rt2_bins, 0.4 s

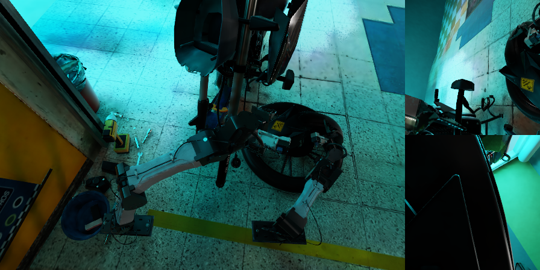R 546 -601 268, 90 33 30, -10 -51 86, 64. L 269 -204 676, 56 -76 -33, -50 1 -87, 92. Camera -105 -13 1268, 49 3 -87, 5 -100 -1

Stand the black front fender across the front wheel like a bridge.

0 125 127 129 126 130 131 0 128 128 128 128 128 128 0
